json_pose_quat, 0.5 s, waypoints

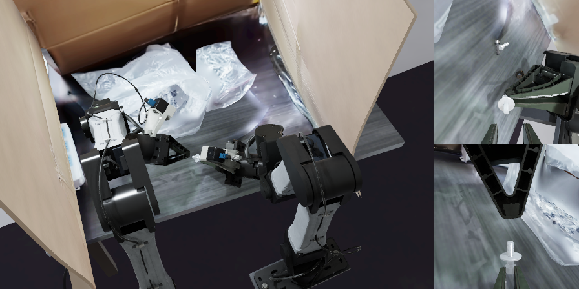R 314 -61 53, 65 68 -34, 76 -55 36, 9. L 333 -11 89, -17 -80 -57, -60 -38 70, 24. Camera -188 130 1048, 46 -20 -86, -41 -91 0
{"right": {"position": [0.314, -0.061, 0.053], "rotation": [0.118, -0.675, -0.462, -0.563], "gripper": 0.009}, "left": {"position": [0.333, -0.011, 0.089], "rotation": [0.455, 0.826, -0.324, 0.077], "gripper": 0.024}}

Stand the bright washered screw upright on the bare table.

{"right": {"position": [0.314, -0.060, 0.056], "rotation": [0.117, -0.670, -0.465, -0.567], "gripper": 0.000}, "left": {"position": [0.330, -0.030, 0.073], "rotation": [0.408, 0.846, -0.340, 0.049]}}
